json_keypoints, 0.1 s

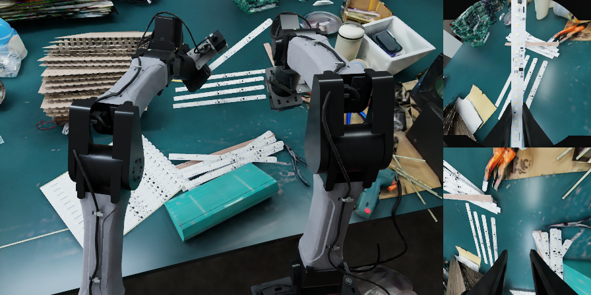R 423 -264 112, 31 -11 -94, -95 5 -32, 36. L 559 -109 132, 49 -62 -62, -87 -35 -33, 17. Camera -108 7 717, 57 -13 -81, -23 -97 -1
{"right": {"points": [385.7, -250.4, 224.7, 450.0, -264.9, 120.5, 396.9, -262.2, 102.5]}, "left": {"points": [500.1, -34.4, 206.1, 542.4, -115.3, 126.1, 574.7, -102.2, 138.5]}}

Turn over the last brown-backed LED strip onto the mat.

{"right": {"points": [370.3, -252.7, 236.0, 416.0, -285.6, 126.5, 361.5, -282.1, 116.8]}, "left": {"points": [496.2, -30.4, 176.3, 528.2, -79.8, 70.6, 557.0, -78.4, 83.4]}}
